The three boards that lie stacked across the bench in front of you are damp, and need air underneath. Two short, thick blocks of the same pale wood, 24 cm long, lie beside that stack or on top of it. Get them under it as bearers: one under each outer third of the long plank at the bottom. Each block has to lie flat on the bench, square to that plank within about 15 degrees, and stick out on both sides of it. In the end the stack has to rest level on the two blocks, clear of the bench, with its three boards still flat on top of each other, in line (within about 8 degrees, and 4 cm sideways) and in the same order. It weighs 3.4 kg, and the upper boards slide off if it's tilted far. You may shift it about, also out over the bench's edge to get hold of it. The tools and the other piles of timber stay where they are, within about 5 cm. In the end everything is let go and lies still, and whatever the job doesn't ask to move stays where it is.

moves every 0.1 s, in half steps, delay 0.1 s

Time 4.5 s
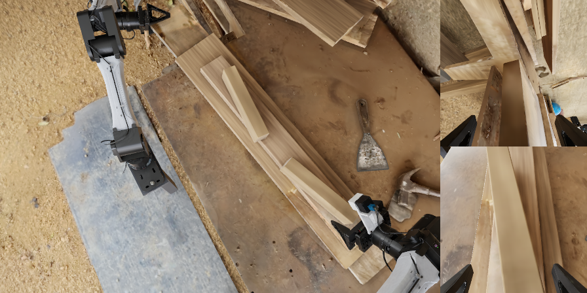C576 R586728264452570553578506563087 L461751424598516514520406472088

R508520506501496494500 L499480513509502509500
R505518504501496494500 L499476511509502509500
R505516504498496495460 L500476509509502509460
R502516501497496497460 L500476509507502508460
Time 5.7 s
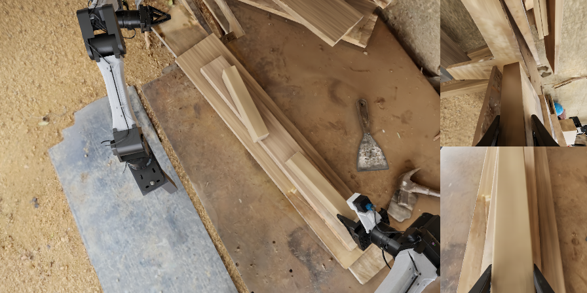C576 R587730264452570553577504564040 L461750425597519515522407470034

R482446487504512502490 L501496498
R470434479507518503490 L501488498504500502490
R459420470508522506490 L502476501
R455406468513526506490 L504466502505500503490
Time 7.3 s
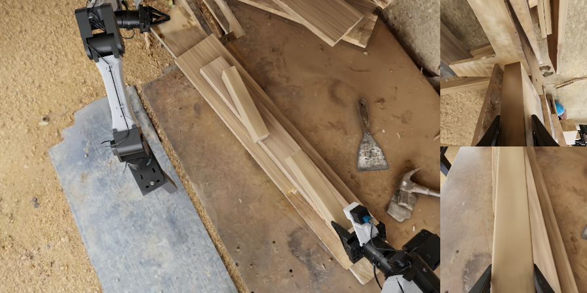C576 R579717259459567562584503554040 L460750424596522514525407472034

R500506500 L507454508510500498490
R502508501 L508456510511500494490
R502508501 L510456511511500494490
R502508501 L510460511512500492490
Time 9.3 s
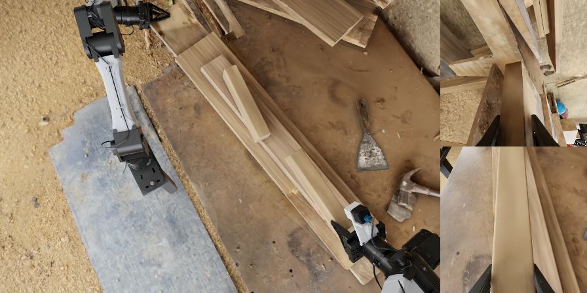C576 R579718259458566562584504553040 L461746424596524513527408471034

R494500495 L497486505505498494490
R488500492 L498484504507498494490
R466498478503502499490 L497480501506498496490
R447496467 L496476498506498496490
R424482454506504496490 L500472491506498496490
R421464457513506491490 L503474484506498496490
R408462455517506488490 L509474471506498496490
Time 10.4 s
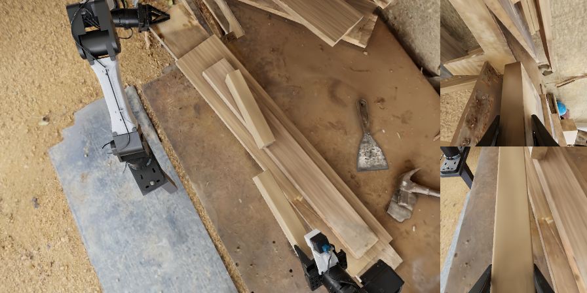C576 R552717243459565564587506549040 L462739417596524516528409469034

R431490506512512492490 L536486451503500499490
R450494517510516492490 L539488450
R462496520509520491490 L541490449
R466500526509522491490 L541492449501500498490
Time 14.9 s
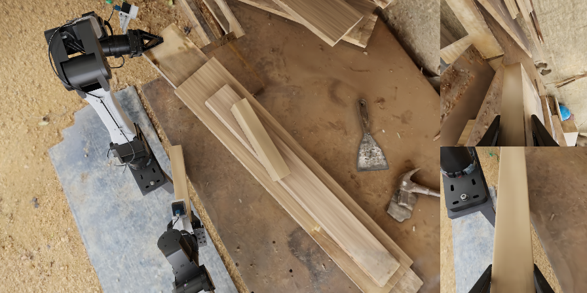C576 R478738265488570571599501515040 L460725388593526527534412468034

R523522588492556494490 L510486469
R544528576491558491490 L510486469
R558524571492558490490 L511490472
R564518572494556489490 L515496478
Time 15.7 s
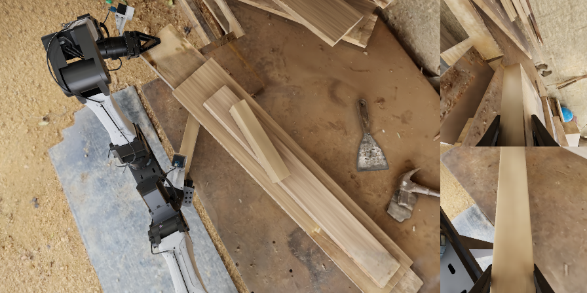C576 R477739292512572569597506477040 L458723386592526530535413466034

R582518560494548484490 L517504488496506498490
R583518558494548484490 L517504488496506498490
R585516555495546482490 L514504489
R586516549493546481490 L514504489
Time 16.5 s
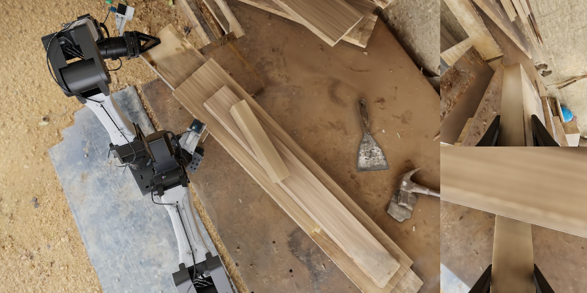C576 R486740314529572562586508450040 L458723386592526530535413466034

R573522494490534480490 L516504490
R565522484490526478490 L516504490
R557520476489520477490 L516504490
R550518477490518478490 L516504490
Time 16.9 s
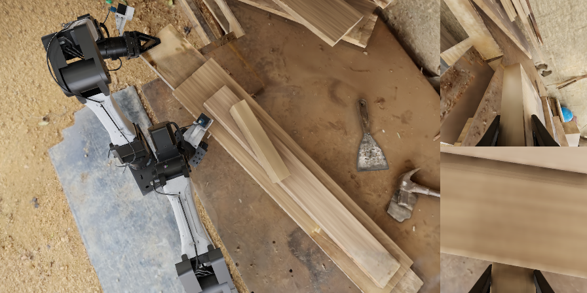C576 R490740318535573558580508441040 L458723386592526530535413466034

R549518481490516478490 L516504490
R548520482492516479490 L516504490
R545518483493514481490 L516504490
R538514485494512484490 L516504490
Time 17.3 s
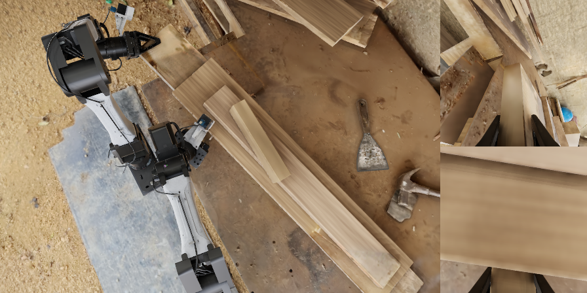C576 R492741317540573556579504439040 L458723386592526530535413466034

R529508489494508489490 L516504490
R519506493497506492490 L514504489
R506502496 L516504490
L516504490
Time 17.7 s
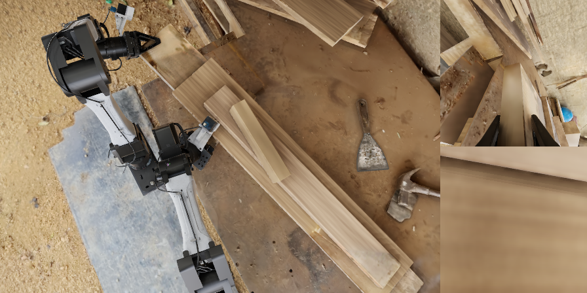C576 R497743315547572552576498435040 L458723386592526530535413466034

R495496502 L516504490
R495496502 L516504490
R495496502 L516504490
R495496502 L516504490
R495496502 L514504489
R497498503 L516504490
L516504490
L516504490
R497498501 L516504490
R499502502 L516504490
R499506502 L516504490
R499508502502498501535 L516504490
R497506501500498500535 L516504490
R497506501500498500531 L516504490
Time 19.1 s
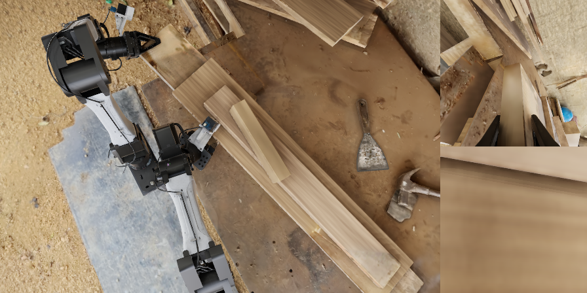C576 R497742316547571552575498434057 L458723386592526530535413466034

R498512495 L516504490
R496514494495498502500 L516504490
R495514491495496502500 L516504490
R495514491495496502500 L514504489
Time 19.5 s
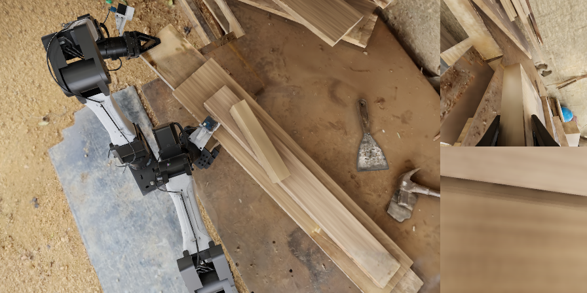C576 R497742317548569553575499434073 L458723386592526530535413466034

R481490474493498501500 L514504489
R467458458495498502500 L516504490
R462426445498494504512 L516504490
R461398436500490504512 L516504490
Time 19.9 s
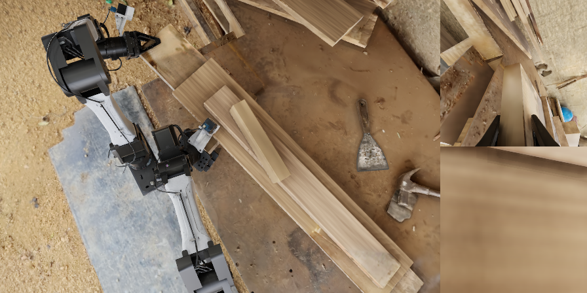C576 R497744315549571551575497434073 L458723386592526530535413466034

R484364429506480505507 L514504489
R505348427510472507500 L516504490
R528348425510462507500 L516504490
R538350438511456510500 L514504489
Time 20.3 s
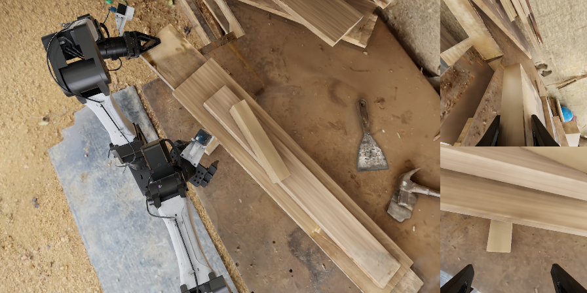C576 R494725301543571556581497441085 L458723386592526530535413466034

R559358444513448510500 L518494489
R574366444512442508500 L521484488498506499490
R581370439512436508500 L526468488499506502490
R576368441513430506500 L531456486499508502490
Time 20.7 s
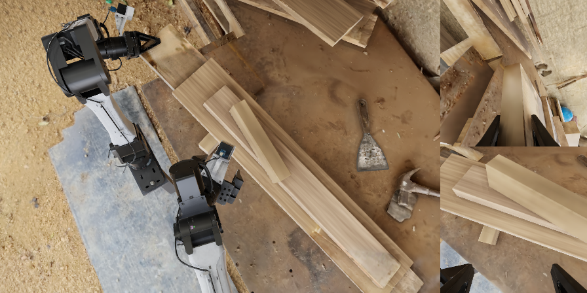C576 R506706290530570565589503455085 L458722386592526530535413466034

R576378441513422506500 L534446485498508504490
R578392437511416505500 L535444486498508504490
R580432438509406504500 L536440488497510505490
R575456442508398506500 L537436491496510505490
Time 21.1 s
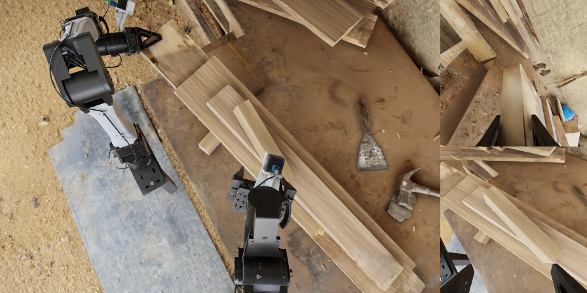C576 R527684281511564576597508479085 L460715384592526529536414463034

R567478456514390509500 L535434492496508505490
R559494468517384510500 L534432494496506505490
R531526486516396512500 L532434493496506505490
R508546493513414515500 L531436495496506505490
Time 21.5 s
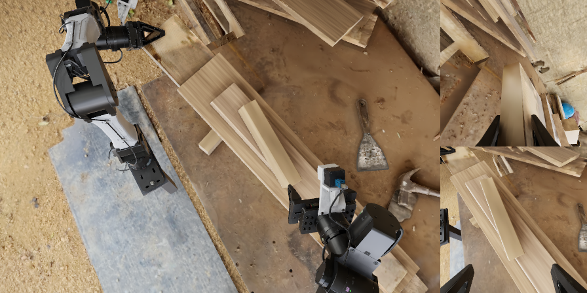C576 R554680275480562576598508519085 L464706382592529527538416460034

R474554503513438515500 L528444497494506504490
R466550517514458513500 L525448498494504504490
R469526514515474511500 L522460499493504501490
R474512512510482511500 L518470499493504501490
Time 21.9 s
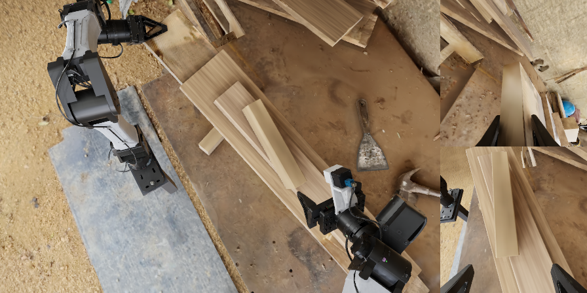C576 R557690276461561569590511542085 L466700382592531526539418459034

R478500510508486510500 L515478500492502498490
R479496508508488510500 L514480502492502498490
R479492508508490510500 L514482502492502498490
R479492508508490510500 L514482502492502498490
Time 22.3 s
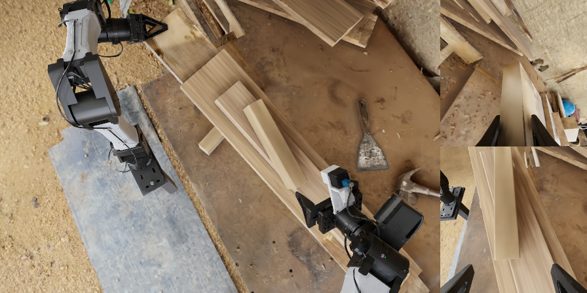C576 R557692276458560568588510546085 L467699382591531526540418458034

R480494506507492510500 L514482502492502498490
R485498504503494508500 L514482502492502498490
R490500502502496505500 L514482502492502498490
R496502500 L514482502492502498490
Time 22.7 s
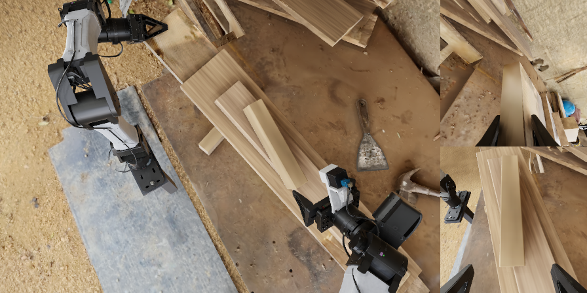C576 R555691277454556569586511549085 L467699382591531526540418458034

L514482502492502498490
L514482502492502498490
L514482502492502498490
L514482502492502498490
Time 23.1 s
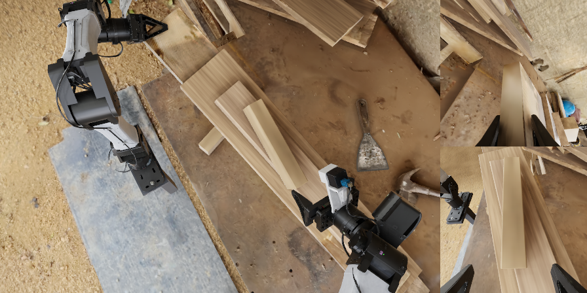C576 R554691277452555569586512550085 L467699382591531526540418458034

L514482502492502498490
L514482502492502498490
L514482502492502498490
L514482502492502498490
L514482502492502498490
R491520509 L514482502492502498490
R480538519497498497500 L514482502492502498490
R470554530 L514482502492502498490
R473550538499500493500 L514482502492502498490
R484546539501502494500 L514482502492502498490
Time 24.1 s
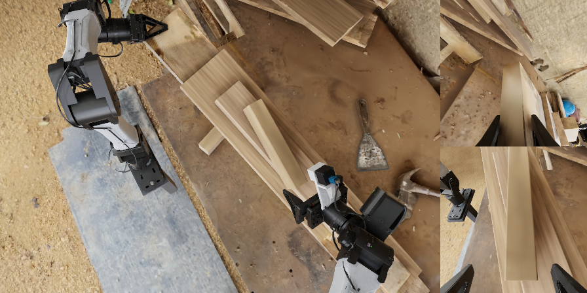C576 R549698279450556566584514552085 L467699382591531526540418458034

R493540534501506494500 L514482502492502498490
R503526526503506495500 L514482502492502498490
R509514518502506496500 L514482502492502498490
R514504513502506496500 L513484501492502498490
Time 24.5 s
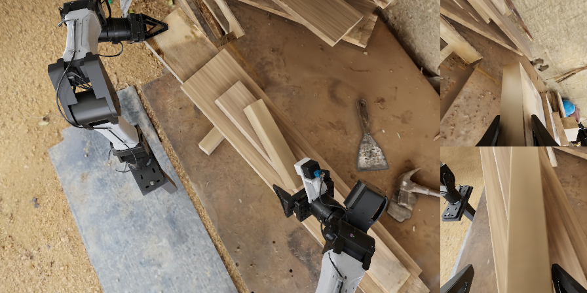C576 R546703283450557565584513553085 L467698382591531525540418458034

R513502510500506496500 L511486501492500498490
R512504508499506497460 L508486502492500498490
R511504505499506497460 L508486502492500498490
R507504503498504499460 L508486502492500498490
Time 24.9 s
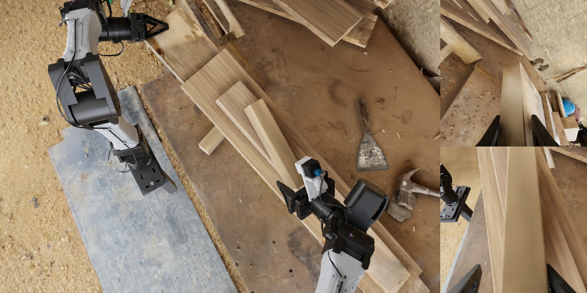C576 R546703284451556566584511553068 L468698382592532525540418458034

R504504502497502501460 L508486502492500498490
R502504501497502501460 L508486502492500498490
R502504501497502501460 L508486502492500498490
R502504501498502499460 L508486502492500498490
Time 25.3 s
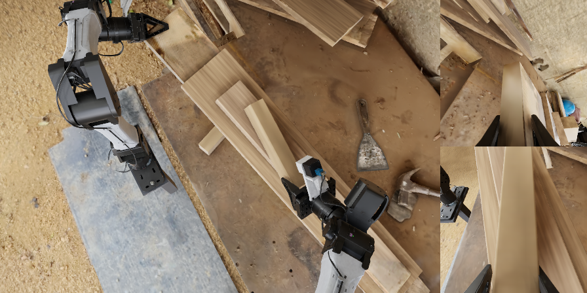C576 R547703284452557567585511552046 L468698382591532525540418458034

R503482493502502496490 L508486502492500498490
R502460486503502495490 L508486502492500498490
R495442463508506488490 L508486502492500498490
R490426440514508480490 L508486502492500498490
R487428443515506483490 L508486502492500498490
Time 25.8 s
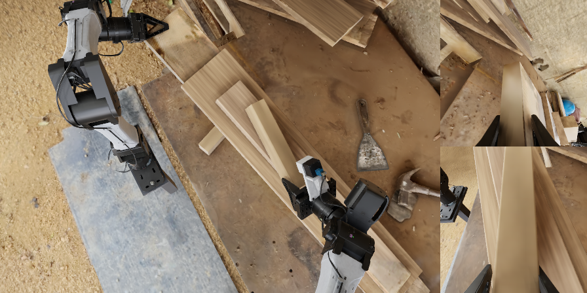C576 R547703283454558567586510550046 L468698382591532525540418458034

R490432464516502485490 L506488501493500497490
R495442491518498491490 L503492499493500497490
R496452498516496494490 L501498498493498497490
R494450499518494495490 L501500498493498497490
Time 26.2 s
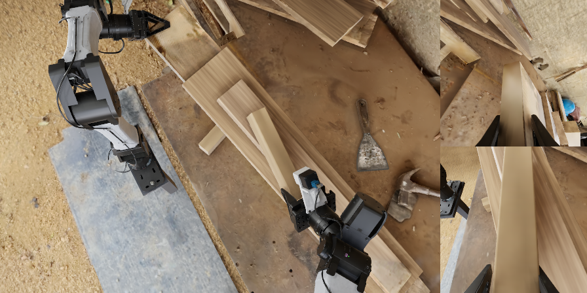C576 R546700277460561568588506546046 L469696382591532524540419458034

R494450499518494495490 L500500500493498497490
R492450498517494497490 L500500500493498497490
R493454501517494497490 L500500500493498497490
R493464501514494498490 L500500500493498497490
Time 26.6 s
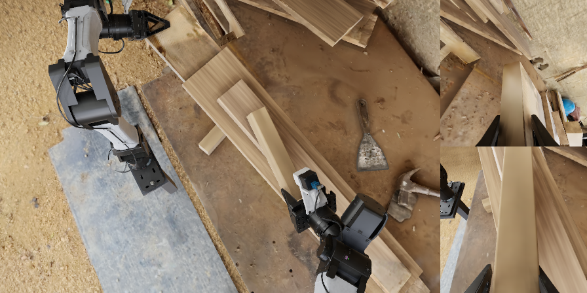C576 R546699277460561569588505547046 L469696382591533524540419458034

R496476505511496501490 L500500500493498497490
R499488506506496501490 L500500500495498497490
R501492507 L498502499495498496490
R502494505 L499502497495498496490
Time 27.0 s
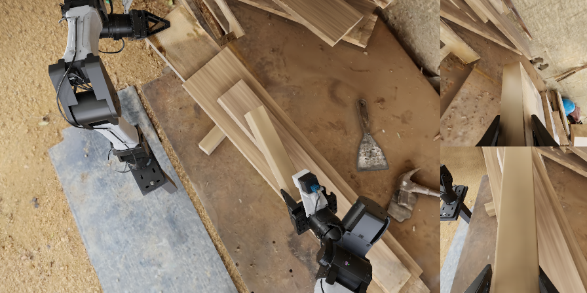C576 R545695276459558571587502549046 L469696382591533524540419458034

R502496505 L499502497495498497490
R502500505 L499502497495498496490
R503502503 L499500497495498496490
R503504503 L499502497495498496490
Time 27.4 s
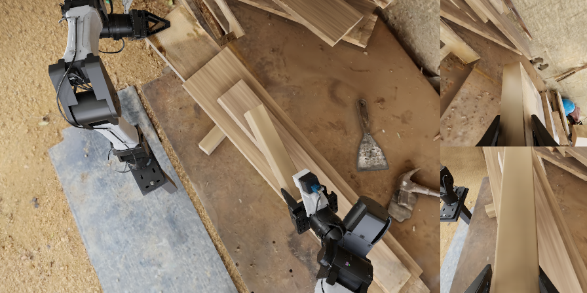C576 R545693277459557572587501549046 L469696382591533524540418458034

R501506503
R502508501
R502508501
R502508501
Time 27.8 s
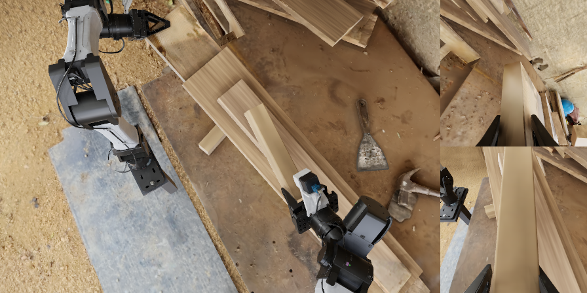C576 R545693277459556572587500549046 L469696382591533524540418459034

R502508501
R502508501
R500506500 L501496498
L503494499
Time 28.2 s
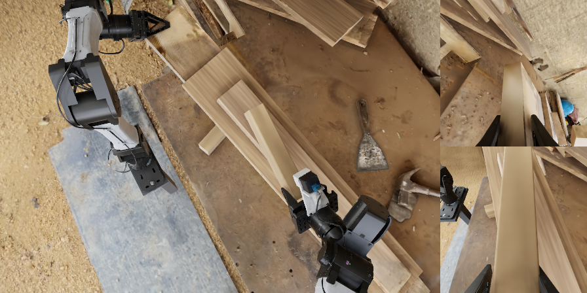C576 R545694277459557572587501549046 L469697382591533524540418460034

L503494499
L503494499
R499504488 L503494499
R498504475500504500490 L503494499
R493512435498506499490 L502494501
R485514398498508499490 L502496501
R477508359499510497490 L502496501
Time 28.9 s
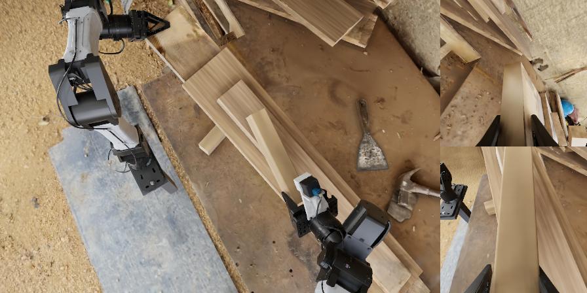C576 R546697272460558571588503547046 L469697382591533524540418460034

R474502342501510494490 L502496501
R473518344500510496490 L502496501
R468538355496506500490 L502496501
R468562370491510505490 L502496501
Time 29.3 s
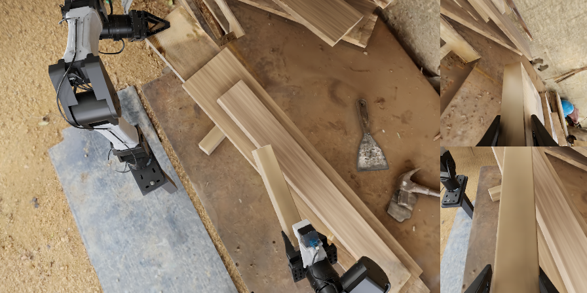C576 R545697249470558576592497539046 L469697382591533524540418460034

R468576379487514505490 L502496501
R466590378486520507490 L502496501
R468598379487524505490 L502496501
R470610380487526505490 L502496501
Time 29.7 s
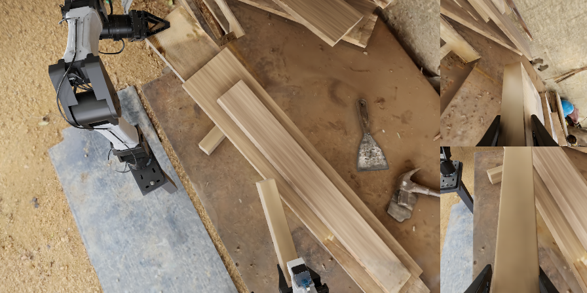C576 R544708230479560577596497528046 L469697382591533524540418460034

R468616384486526507490 L502496501
R470606398486522507490 L502496501
R468596412487516509490 L502496501
R475590426490512508490 L502496501
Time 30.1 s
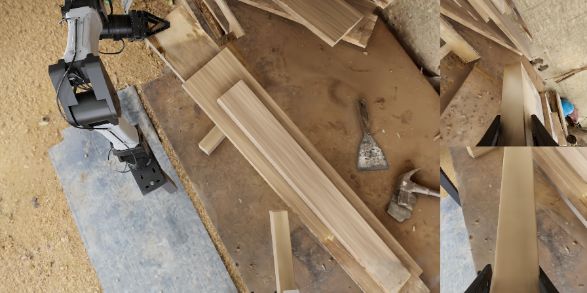C576 R545723213496564576600496508046 L469697382591533524540418460034

R479592431490512508490 L502496501
R484578453492508507490 L502496501
R486564474495504506490 L503496499
R489544499498500504490 L503496499
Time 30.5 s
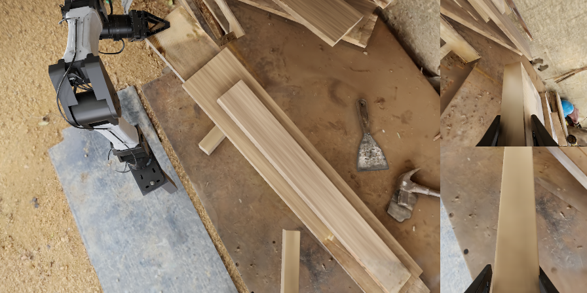C576 R548735202507568573600493496046 L469697382591533524540418460034

R491534509499502506490 L503496499
R493526521499506511490 L503496499
R491524529500508515490 L503496499
R487524527500516520490 L501496498
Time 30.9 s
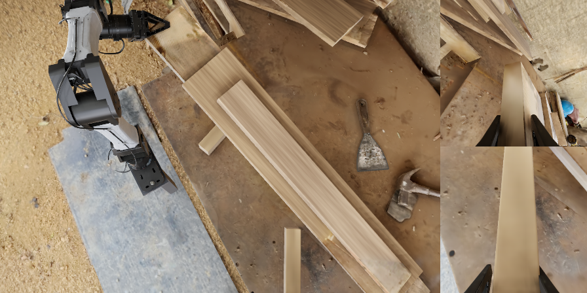C576 R550738204509567574599488498046 L469697382591533524540418460034

R488524521497522521490 L501496498
R493520519496528518490 L503496499
R496520518496528518490 L502496501
R501522521496530518490 L502496501
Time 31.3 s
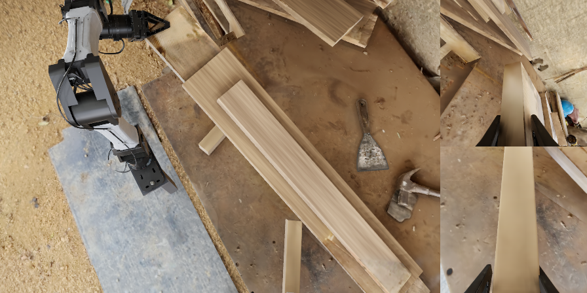C576 R550738209511566575599490494046 L469697382591533524540418460034

R506522520495532515490 L502496501
R517516525497536512490 L502496501
R531508528497540505490 L500496500
R543504531499542502490 L500496500
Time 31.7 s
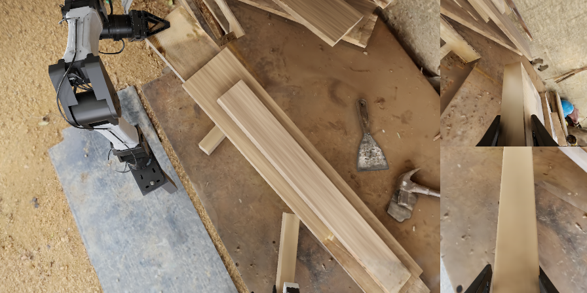C576 R547740214510568573599498488046 L469697382591533524540417460034

R542504533500542500490 L500496500
R548502535501542498490 L500496500
R549502536500542496490 L502496501
R552502535500542496490 L500496500
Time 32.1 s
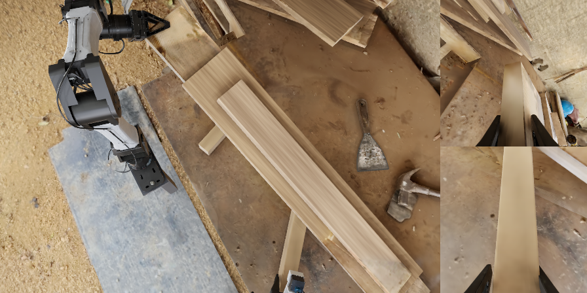C576 R549741220516569571597501477046 L469697382591533524540417460034

R556496537502542492490 L503496499
R565486546503544488490 L503496499
R573476556506546487490 L502496501
R578480560503550488490 L502496501
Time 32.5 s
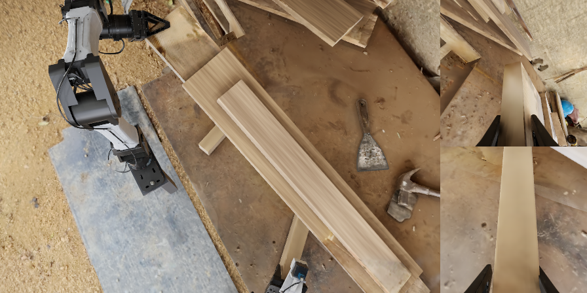C576 R551745226521573566594504466046 L469697382591533524540417460034

R581482562503554488490 L503496499
R582488556501556487490 L503496499
R585492546499558488490 L502496501
R584496528499558488490 L502496501
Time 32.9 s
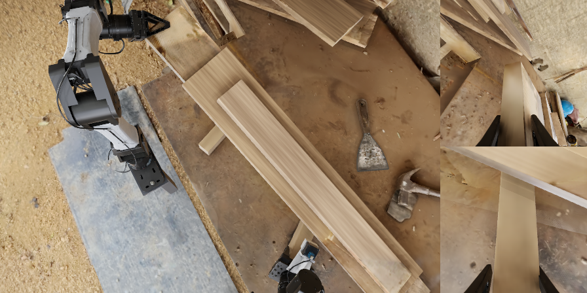C576 R558745237530574561588504452046 L469697382591533524540417460034

R582502514496556489490 L502496501
R563502496496544489490 L502494501
R546500486496534489490 L500496500
R532500479493524490490 L502496501
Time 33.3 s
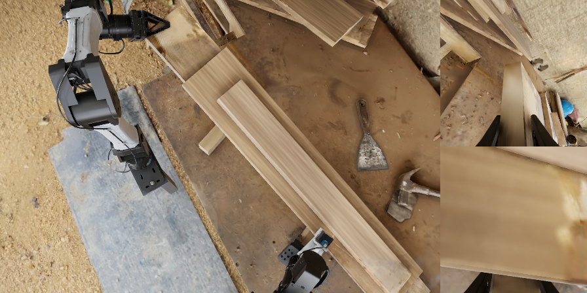C576 R565745243539574555579504438046 L469697382591533524540417460034

R528500478494522489490 L503494499
R525500479494520489490 L502496501
R525500479494518489490 L502496501
R522500481493516490490 L502496501
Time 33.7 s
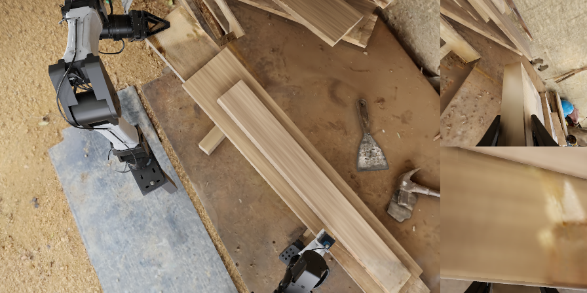C576 R566745242541574554576504435046 L469697382591533524540417460034

R518500484493512490490 L500496500
R514500489495508491490 L500494500
R510498492496506494490 L503494499
R504498495 L503494499
